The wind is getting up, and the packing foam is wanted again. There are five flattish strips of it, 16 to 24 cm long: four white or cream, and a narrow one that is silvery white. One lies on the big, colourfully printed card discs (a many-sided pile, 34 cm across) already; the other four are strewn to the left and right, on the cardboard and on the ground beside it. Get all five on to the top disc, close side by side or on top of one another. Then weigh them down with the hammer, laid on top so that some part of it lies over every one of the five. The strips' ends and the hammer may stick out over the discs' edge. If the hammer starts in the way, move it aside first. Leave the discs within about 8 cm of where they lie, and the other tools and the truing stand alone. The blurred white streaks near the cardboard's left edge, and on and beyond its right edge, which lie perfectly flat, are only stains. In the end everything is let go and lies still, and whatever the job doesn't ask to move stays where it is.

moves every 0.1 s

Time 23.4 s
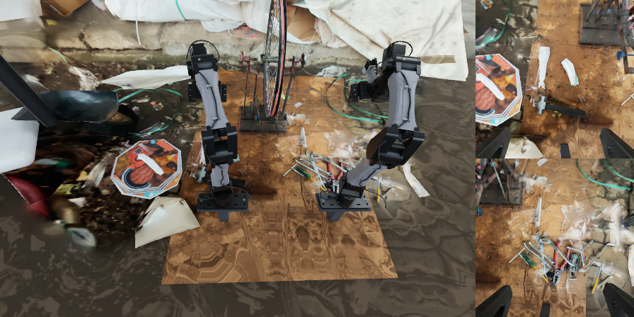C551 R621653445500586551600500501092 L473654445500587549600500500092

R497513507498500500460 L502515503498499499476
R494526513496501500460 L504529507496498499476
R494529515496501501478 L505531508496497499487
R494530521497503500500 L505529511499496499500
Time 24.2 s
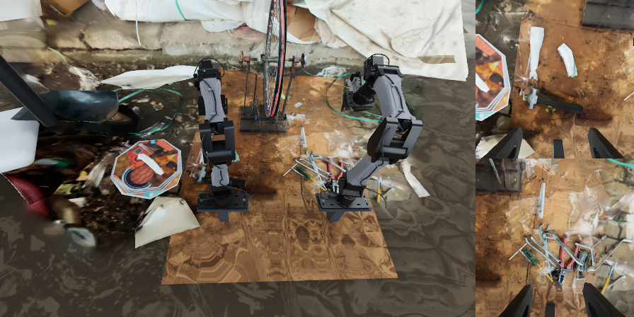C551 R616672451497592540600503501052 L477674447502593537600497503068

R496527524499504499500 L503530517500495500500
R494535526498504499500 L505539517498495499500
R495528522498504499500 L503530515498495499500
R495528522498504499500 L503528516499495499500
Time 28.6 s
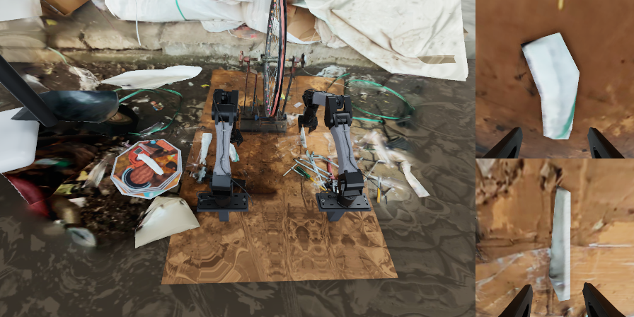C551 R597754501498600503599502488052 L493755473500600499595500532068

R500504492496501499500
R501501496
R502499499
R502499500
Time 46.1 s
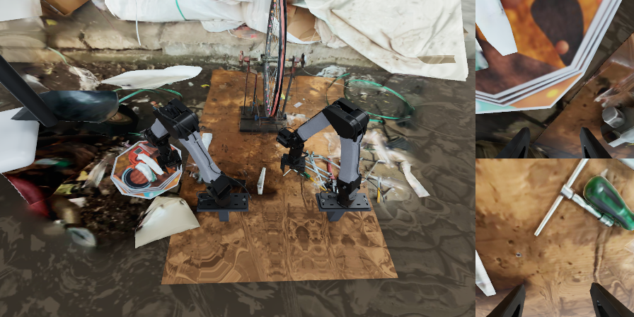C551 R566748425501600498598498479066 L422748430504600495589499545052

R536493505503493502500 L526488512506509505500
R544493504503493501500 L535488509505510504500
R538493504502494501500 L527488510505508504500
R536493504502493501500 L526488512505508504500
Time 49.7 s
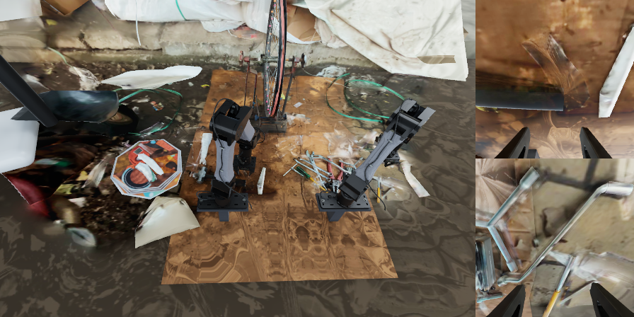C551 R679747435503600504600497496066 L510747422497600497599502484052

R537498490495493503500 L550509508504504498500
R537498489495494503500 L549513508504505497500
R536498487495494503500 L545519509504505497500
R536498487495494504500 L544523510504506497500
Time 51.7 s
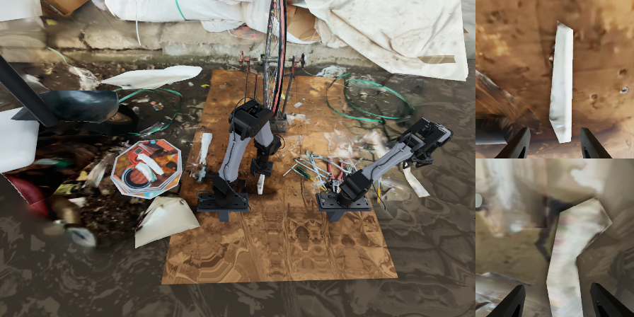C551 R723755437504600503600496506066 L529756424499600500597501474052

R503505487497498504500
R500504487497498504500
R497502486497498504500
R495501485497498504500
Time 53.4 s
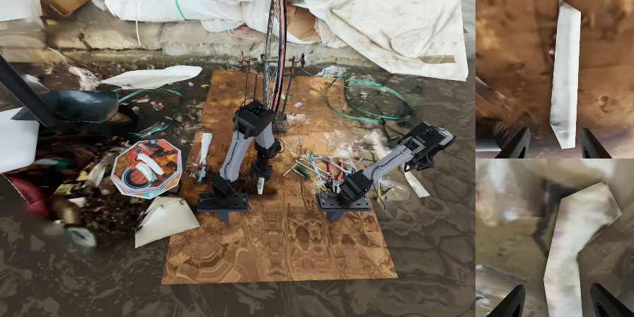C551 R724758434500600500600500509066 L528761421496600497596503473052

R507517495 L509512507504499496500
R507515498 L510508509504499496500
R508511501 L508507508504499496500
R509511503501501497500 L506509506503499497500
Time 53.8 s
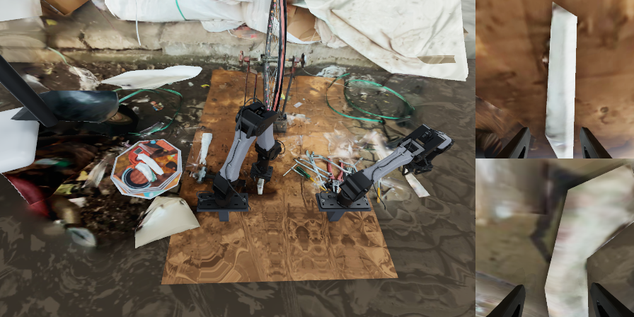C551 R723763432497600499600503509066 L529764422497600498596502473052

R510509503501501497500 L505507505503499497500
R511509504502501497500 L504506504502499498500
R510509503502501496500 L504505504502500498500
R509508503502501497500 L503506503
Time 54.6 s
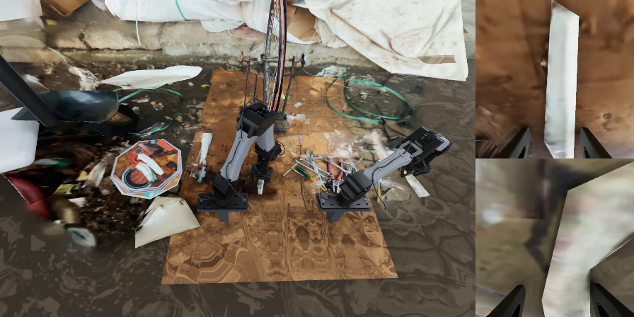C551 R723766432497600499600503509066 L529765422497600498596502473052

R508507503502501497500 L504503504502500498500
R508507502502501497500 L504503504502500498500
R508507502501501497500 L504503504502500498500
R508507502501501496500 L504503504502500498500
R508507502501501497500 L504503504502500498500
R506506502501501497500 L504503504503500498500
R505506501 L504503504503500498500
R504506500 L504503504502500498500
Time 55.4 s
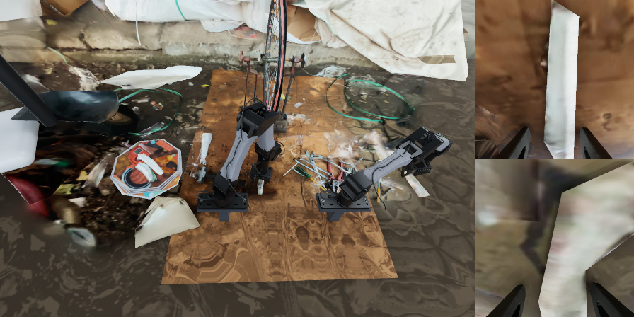C551 R724766432498600499600502509066 L529765422497600498596502473052

R503506500 L504503504502500498500
R503506500 L504503504502500497500
R503506500501501497500 L504503504502500496500
R503506500501501497495 L504503504502500496495
R503506500501501497495 L503503503502500497495
R502506500501501498493 L502503503502500497493
R501506500500501499493 L500503500501500498493
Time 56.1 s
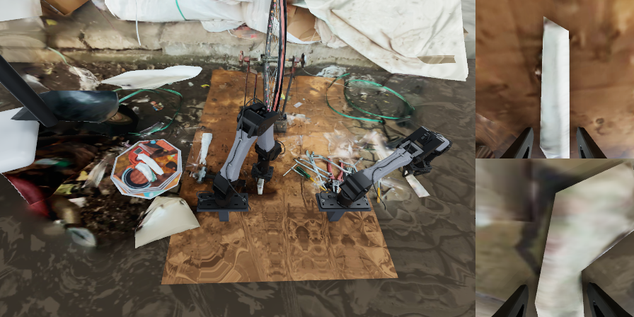C551 R725766432500600500600500509058 L531765424500600500596500473044

R500506499500501499493 L498503498500500499493
R500506499500501499493 L497503497499500500493
R500506500500501499493 L497503497499500500493
R499506500501501500493 L497501496499500500493
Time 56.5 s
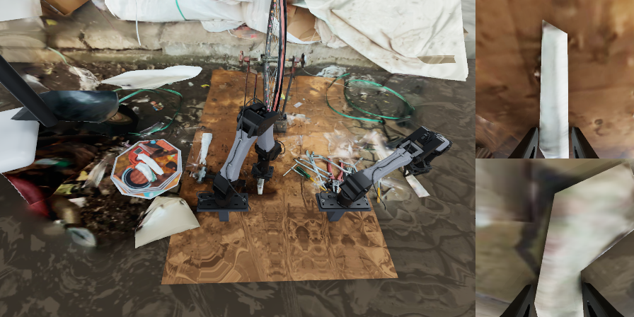C551 R725766432500600500600500509049 L531765424501600501596500473035

R500506500501501500493 L496501496499500501493
R500506500500501499493 L496498495498500501493
R500506499500501499493 L495498496498500501493
R500506499500501499493 L496498496499500501493
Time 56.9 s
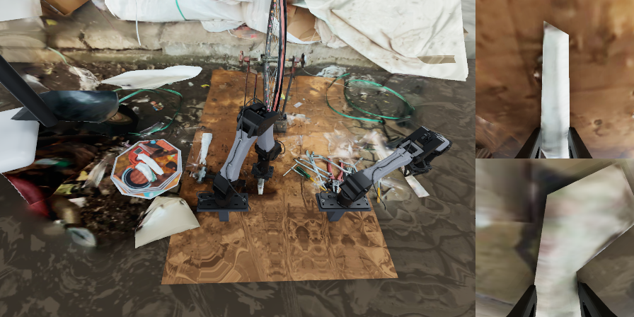C551 R725766433501600500600499509042 L531765424501600501596500473027

R499505499500501500493 L497498496499500500493
R500506499500501500495 L497498496499500500495
R500505499500501500506 L497498496499500500495
R500503499 L497496496499500500506
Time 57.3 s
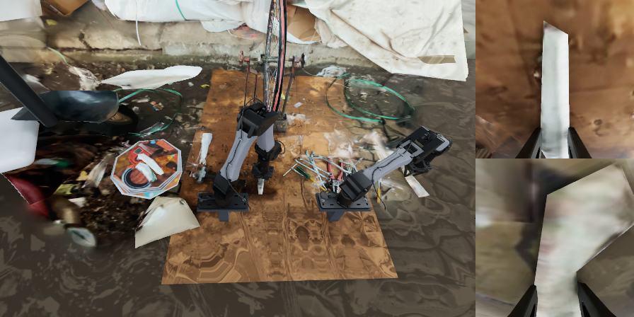C551 R725766433501600500600499509041 L531765424501600501596500473027

R500501499 L497493496
R500496499 L497489496
R500493499 L497485496
R500485499 L497478496
R499478499 L498471497
R499467499 L497464496
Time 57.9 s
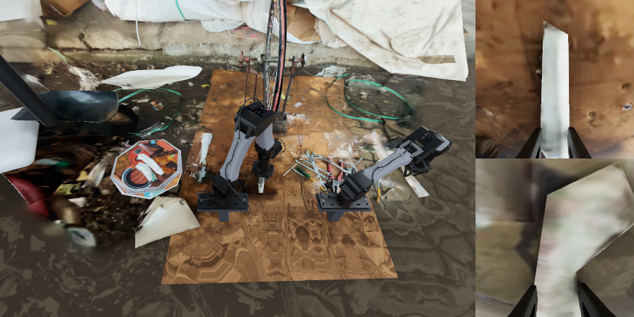C551 R725766433501600500600499509041 L531761425502600502596499473027

R500457500 L495460494
R501457500 L494470493497500502500
R500458500 L494480493497500503500
R501459500 L494489493496500503500
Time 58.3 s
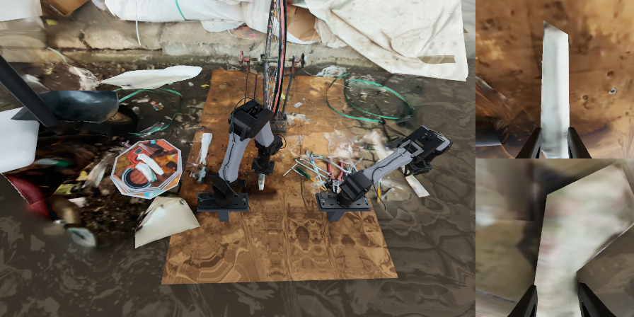C551 R725765432501600500600499509041 L531755424502600502596499474027

R501461500 L496490495497500502500
R500462500 L498490498
R500463500 L500490499
R501465500 L501490500
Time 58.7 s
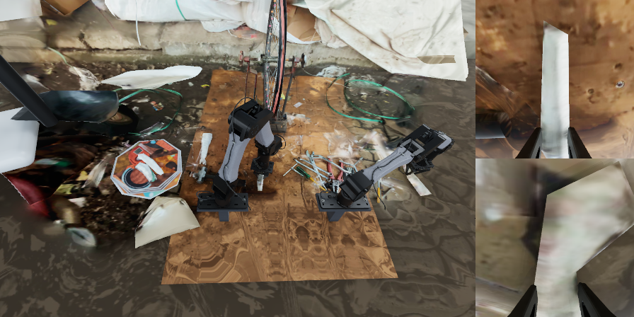C551 R725762432500600500600500509041 L529755423499600500596501474027

R501473500 L503491502
R500484500 L502494502
R499495499 L501498501
R499502499
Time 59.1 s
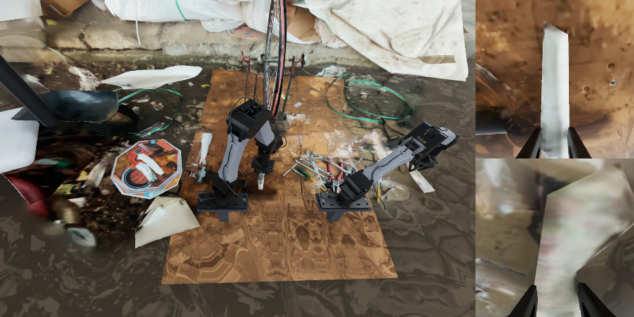C551 R725755432501600500600499508041 L530752423500600500596500474027

R501502500
R502502501
R502502501
R501503501
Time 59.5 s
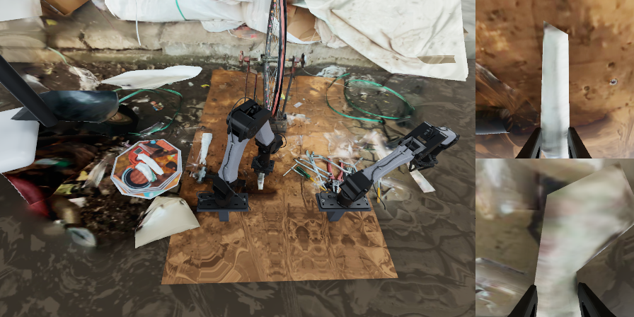C551 R725755433501600500600499508041 L530752423500600500596500473027

R501504500
R501503500
R501503500
R500504500
R500504500
R500504500
R499504500
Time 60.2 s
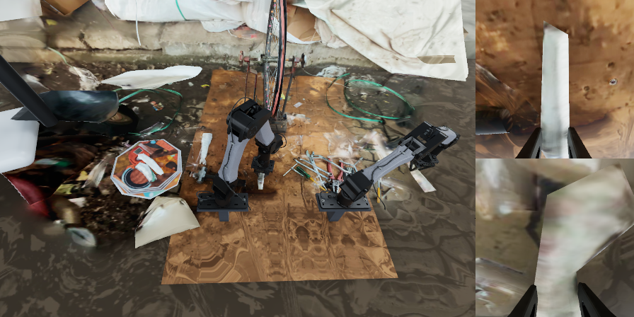C551 R726754433502600501600498508041 L530752423500600500596500473027

R499505500
R498505499
R499505499
R491500499500495500500 L490495503500497500500
R484495499500491500500 L480490505500494500500
R473489498500486500500 L468486507500491500500
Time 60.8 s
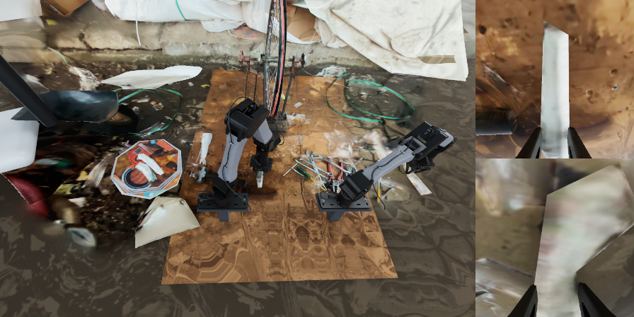C551 R722758431498600499600502509041 L529751425501600501597499476027

R475472504502481496500 L458486503499491501500
R489463509505482492500 L461493493497494503500
R486465514506481491500 L462499489495495504500
R477473514505479492500 L464501489495496503500
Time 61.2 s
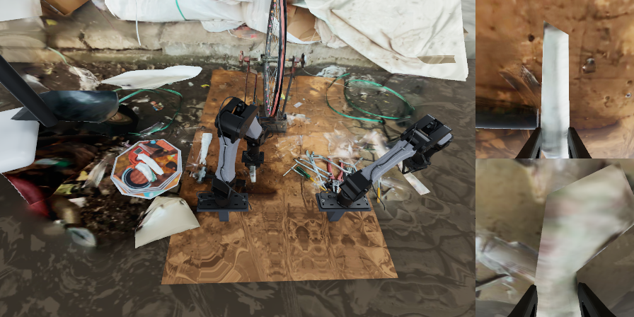C551 R712753428497600498597503523041 L518746431503600504599498488027

R463481510503478495500 L460501491495495503500
R461483510504477495500 L459500492496496502500
R464483511505477494500 L462501492496497502500
R465483510505478493500 L463502491496497502500
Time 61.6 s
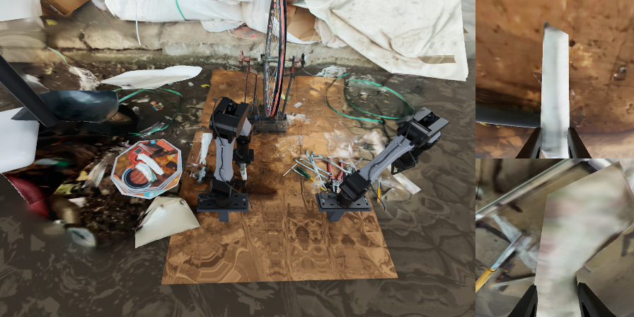C551 R697752427496600497591505540041 L506746434502600504600498497027

R480485511505483493500 L474503488496499502500
R478486510505482494500 L474503488496499502500
R474488509505481494500 L471503490495498501500
R463489506504479496500 L466503492496495501500
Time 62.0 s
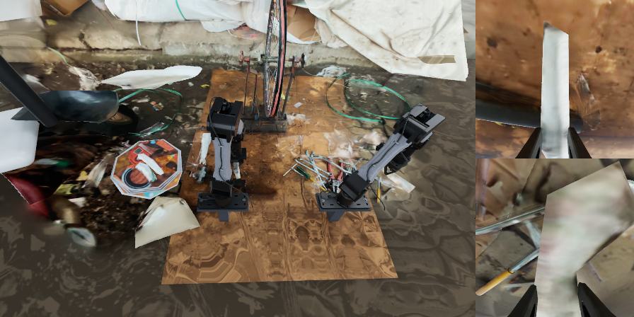C551 R687751427497600498585503553041 L497746435501600503600499502027

R460488508504477496500 L464503492496495501500
R462488509504477495500 L466503493496496501500
R463489508504478495500 L468503493496496501500
R462489507504478496500 L468503495496496501500
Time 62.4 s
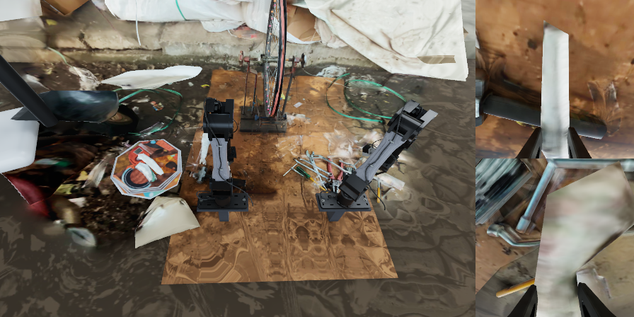C551 R673750427498600498573503568041 L485746436500600503599499511027

R461490506505478496500 L469503498496496500500
R461491505504478497500 L469503500496496500500
R459492505504478497500 L469505499495496500500
R459492505504477497500 L470506497494496500500
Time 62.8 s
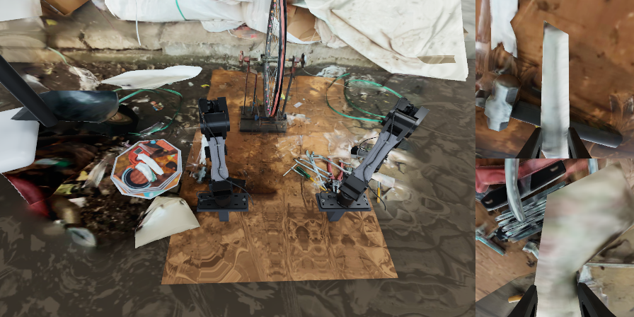C551 R660749427499600499559502581041 L474745440499600505598500519027

R458493504504478497500 L471507496494496499500
R458493503504478497500 L471507497494495499500
R458494503504479498500 L471507497494495499500
R459495502504479498500 L472507496494495499500
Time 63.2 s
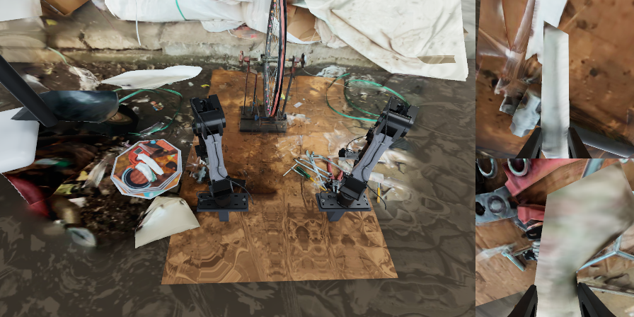C551 R646749427499600499541501591041 L462745442499600504596500527027

R458495502504479498500 L476507495494496499500
R456495501504479498500 L480507494494497498500
R457495501503480499500 L484508494494497498500
R457496500503480499500 L485508494494497498500
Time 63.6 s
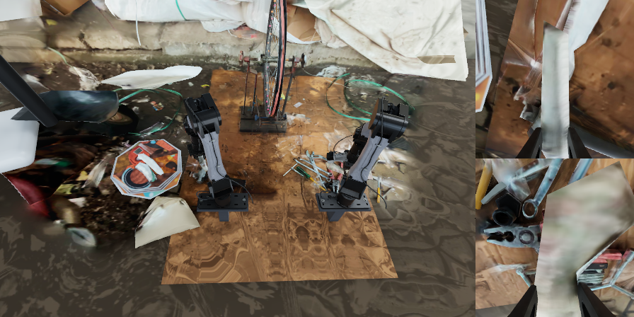C551 R632748427500600499522501598041 L454744444498600504595500532027

R456496499503481499500 L485508494494497498500
R457497498503482499500 L486508494495497498500
R457496498503483500500 L485508494495497498500
R457497498503484500500 L485509494494496498500
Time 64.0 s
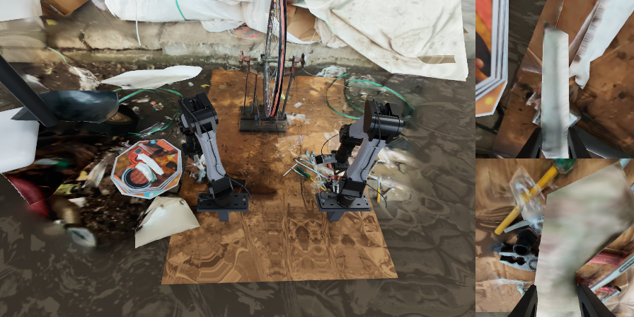C551 R618748428500600500500500600041 L447744446498600504593500537027

R458497497503485500500 L486509495494496498500
R457497496502485500500 L485509495494496498500
R456497495502485500500 L484509494494496498500
R461497496502487500500 L486510493494497498500
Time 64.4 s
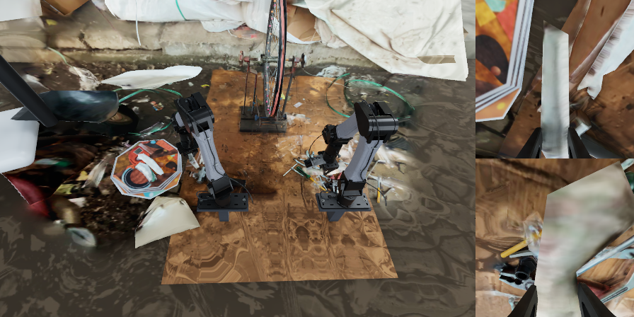C551 R604748427500600500480500598041 L440744448498600504591500541027

R461497495502487500500 L483510494494496497500
R461497496502487500500 L481510494494495497500
R457497497502485501500 L477510496494494497500
R455497499502484501500 L477510496495494497500
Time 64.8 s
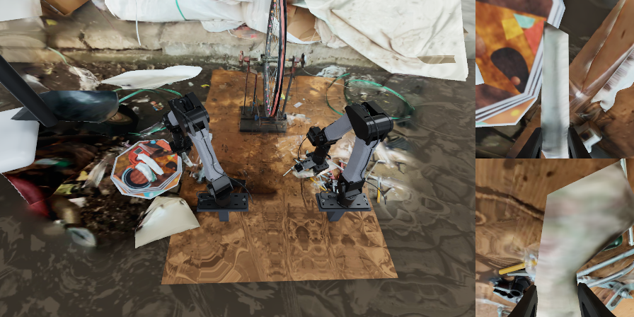C551 R591748426500600501463499593041 L431744450497600504588500547027

R455498500501485501500 L478511496494494497500
R455499498500484500500 L479511495494494497500
R456499496499484500500 L479512496494494497500
R457499494499484499500 L479512495494494496500
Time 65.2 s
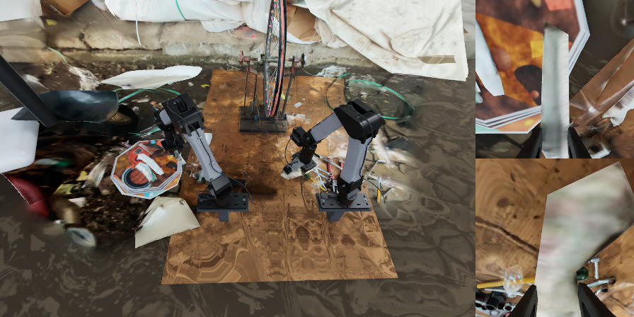C551 R576748427499600503446497584041 L421744453496600505585501553027

R459499492498484499500 L478513495494494496500
R460499490497484498500 L478515495494494496500
R461500490497485498500 L480517495494494496500
R461501489497485498500 L481518495493494496500
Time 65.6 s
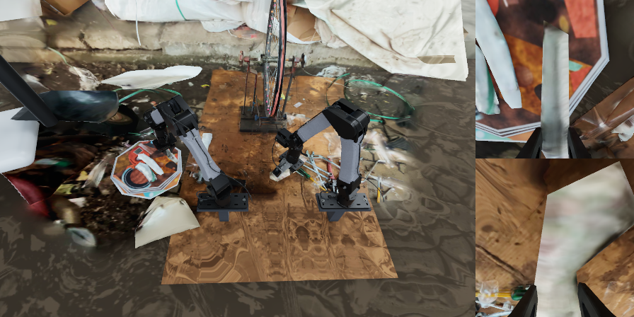C551 R560748428498600504432496573041 L411744455496600505582500558027

R462504489497484498500 L481520495493493496500
R462506488497482497500 L481522495494492496500
R464511489497480497500 L482525494494491496500
R465514489497478497500 L483527493494489495500
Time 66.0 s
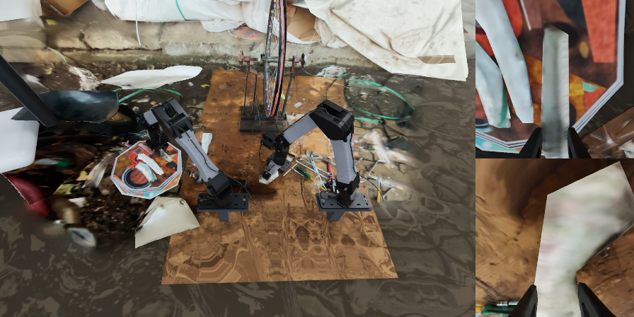C551 R546751427498600503421496562041 L401747457496600505578500563027

R479511489497483497500 L492524492493491495500
R484513489497483497500 L495525492494492496500
R487513490497484498500 L498525492494493496500
R485516491497483498500 L496527493494493496500
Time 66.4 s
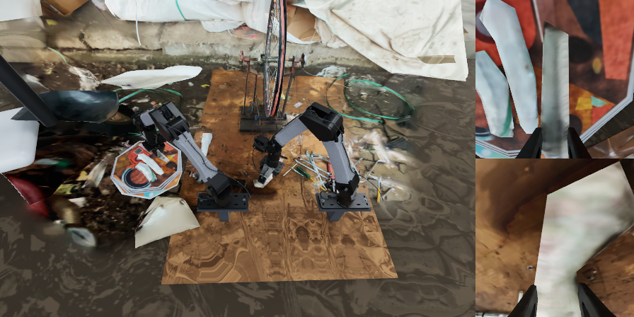C551 R540755427499600502414498551041 L396750459496600504574500567027

R488512491498486498500 L498525492494493496500
R492511492499489499500 L502527490494494496500
R496510493499492500500 L506527489494496496500
R497511495499494500500 L507528490494497496500
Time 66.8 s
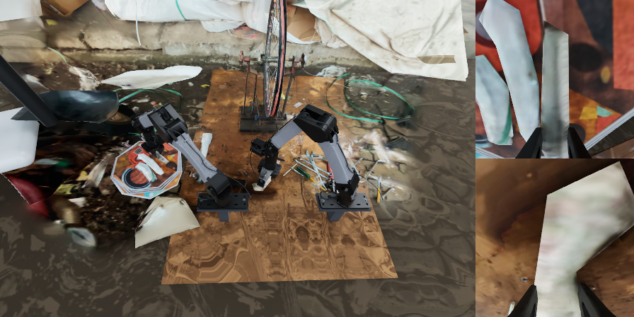C551 R539759425501600500411501545041 L395753458497600503573500569027

R496509496500495501500 L507526491495497497500
R495508497500495501500 L505524492496497498500
R494507497500495502500 L504524493496497498500
R495508497500496502500 L504525493496497498500
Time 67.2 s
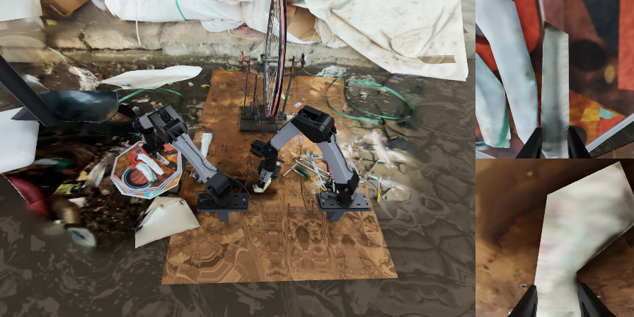C551 R539762425502600500410501545041 L396755458498600502573500569027

R495508497500496502500 L504527493496497498500
R495508497500496502500 L503526494497497499500
R495506496500496501500 L502522495497497500500
R496505496500496501500 L501521496497497500500
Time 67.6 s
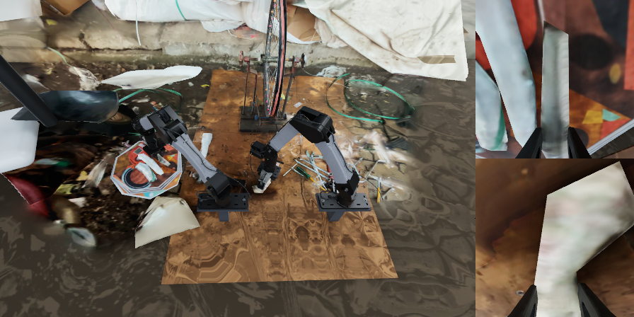C551 R539763425501600500410501545041 L396757457500600501572500569027

R496503496500496501523 L503521495497497499514
R495501497500496502523 L503520495497497499509
R496501496500496501514 L502519495498497500500
R496501496500496501500 L502519496498498500500
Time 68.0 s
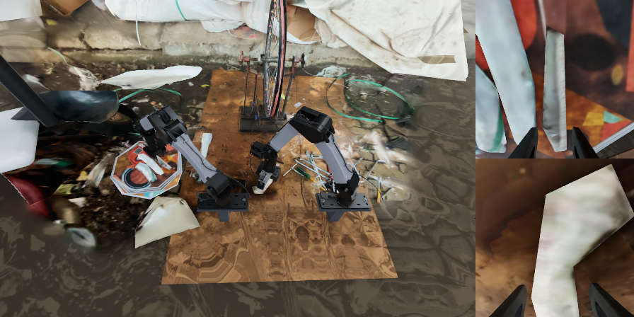C551 R538764425501600501410500544063 L396758457500600501572500570036

R497501496500496501500 L502517495498498499500
R498501496499497501500 L503513494497499499500
R500501498 L503507495
R501501498 L501501497
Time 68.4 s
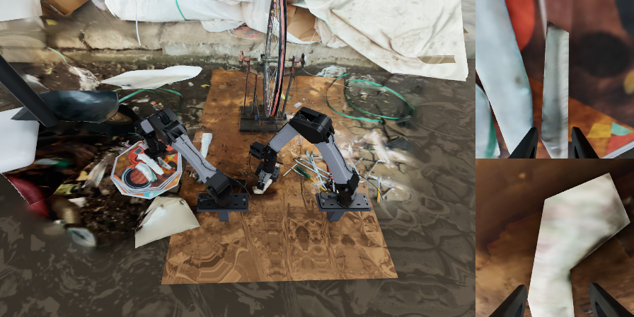C551 R537764425500600501409500541063 L396762457500600500571500571036

R501501497
R501501497 L501500498
R501501498
R501501498
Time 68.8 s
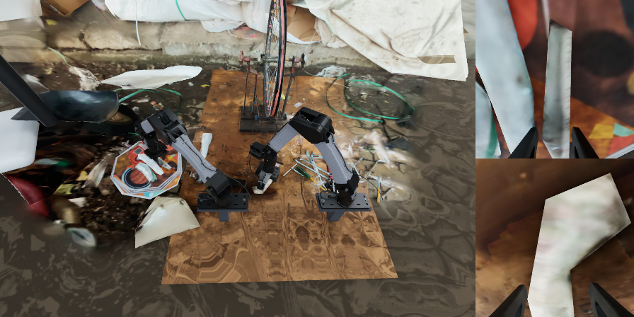C551 R537764425500600501409500541063 L396762456500600499571501571036

R501501498
R501501498
hold
hold
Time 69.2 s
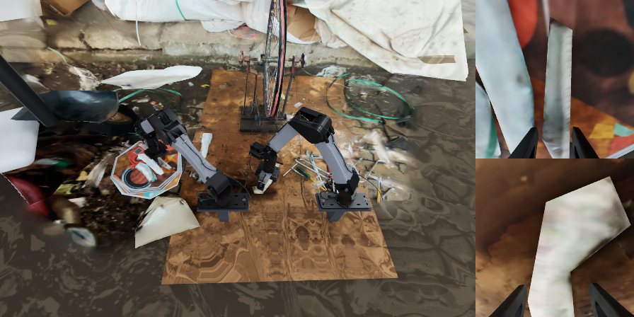C551 R537764425500600500409500541063 L397762456500600499571501571036

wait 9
R500497500 L500496500
R500494500 L500493501
R500487500 L500486501
R500480500 L500479500
R507471502500508500500 L509469503500505500500
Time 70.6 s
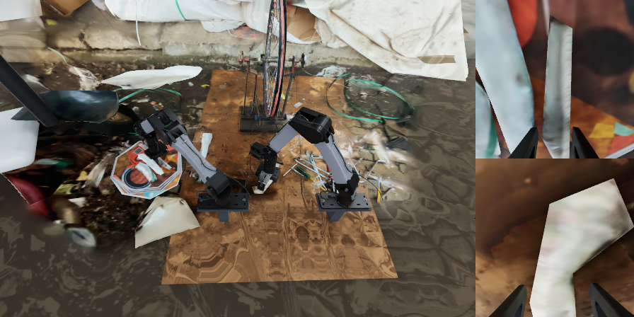C551 R538764424500600500409500541063 L397762456500600499571501571036

R514461503500515500500 L516459505500510500500
R519457504500522500500 L524453509501515501500
R524458507500527500500 L529452514502519502500
R528464506499529499500 L536460516501521502523
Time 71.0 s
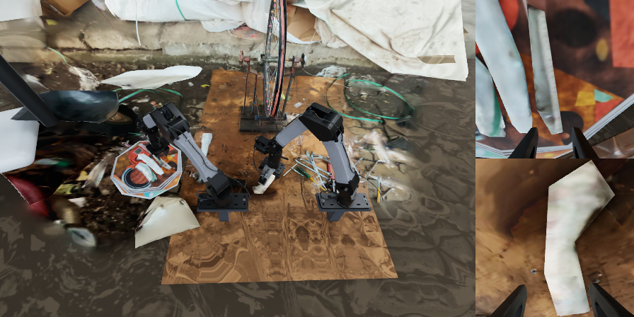C551 R541755426499600501416498554063 L401754456500600499577501564036

R532468504499529498500 L539468516500521501523
R533470504499529498500 L540475515500519501512
R534471505499529499500 L539478514501518501500
R536474506500529499500 L538480515502517502500
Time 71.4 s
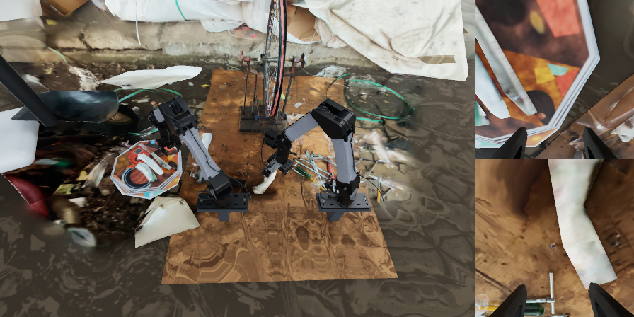C551 R551749427500600500433500574063 L415749459501600497587501548058

R538476506500529499500 L536481518503517503500
R535480505500528499500 L535483522504517504500
R532482506500528499500 L534485523505516504500
R530484507500528500500 L534487523505516504500
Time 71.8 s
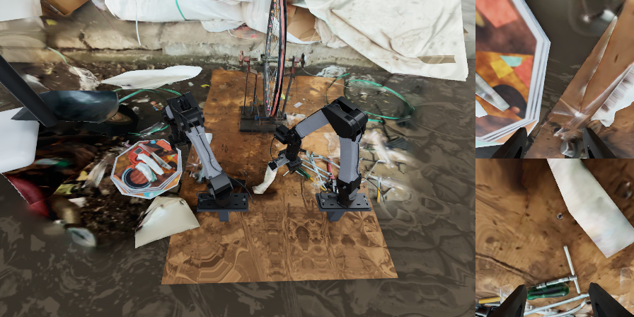C551 R563746430500600499458501591063 L430748461501600495595501532058

R530484507500528500500 L534488523505516504500
R531484508500528500500 L533491523506516504500
R531483509500528500500 L534493523506516503500
R532483510500528500500 L533497523506517503500
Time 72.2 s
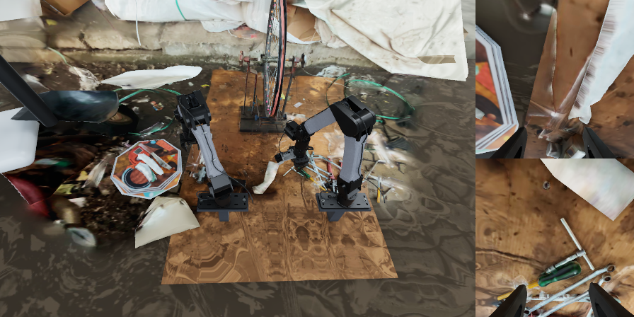C551 R573744433500600499485501599063 L443750464500600494599501517058

R534483510500528500500 L532500524506519503500
R535484510500528500500 L530506523506519503500
R536484510500527499500 L529512521505520503500
R537484512500527499500 L518509516505514502500
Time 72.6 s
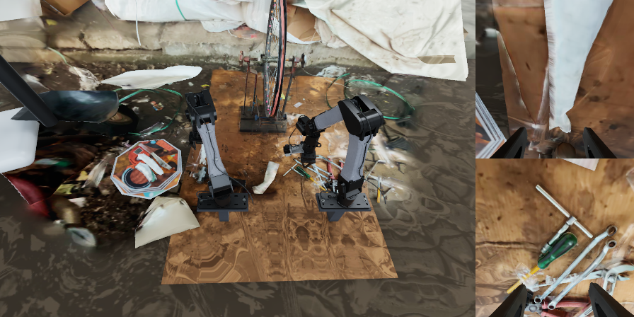C551 R584742437500600499512501599063 L453752469498600497600502499058

R538483513500526499500 L509506512504509501500
R538482516501525500500 L502505507502505501500
R536480519502524500500 L501504505501503501500
R523480518503517500500 L501504504
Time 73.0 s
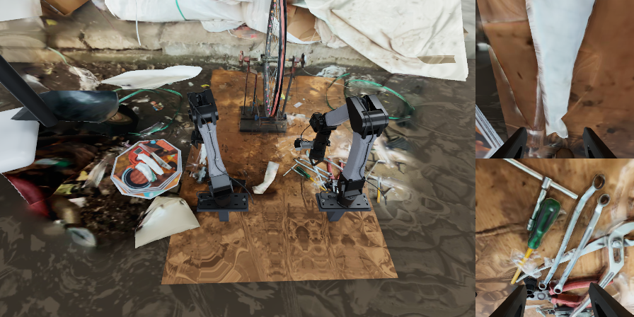C551 R596742439500600496534503594063 L454753470497600499600503494058

R519480519503516500500 L501504504
R518482517502515500500 L501504503
R520483516502515500500 L500503502
R516485513501513499500 L500502502
